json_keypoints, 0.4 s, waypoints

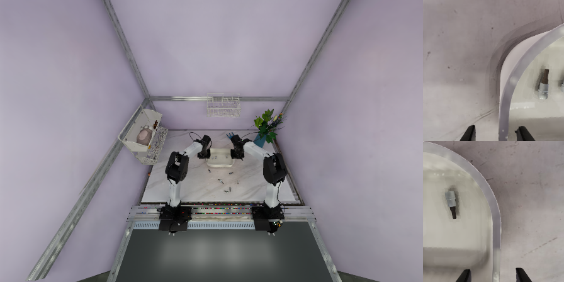R 386 -127 77, 18 7 -98, 0 -100 -7, 37. L 400 115 56, 18 -12 -98, -1 -99 12, 37. Camera -127 70 919, 63 0 -77, 0 -100 0
{"right": {"points": [364.2, -134.6, 194.2, 386.1, -98.0, 78.4, 386.2, -155.3, 74.6]}, "left": {"points": [378.0, 129.5, 173.0, 399.3, 87.3, 59.1, 399.8, 143.7, 52.5]}}

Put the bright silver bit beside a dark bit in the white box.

{"right": {"points": [335.8, -137.1, 243.4, 359.6, -100.8, 127.8, 356.6, -158.9, 123.7]}, "left": {"points": [379.8, 128.9, 183.7, 402.0, 84.4, 70.7, 402.3, 141.9, 63.1]}}
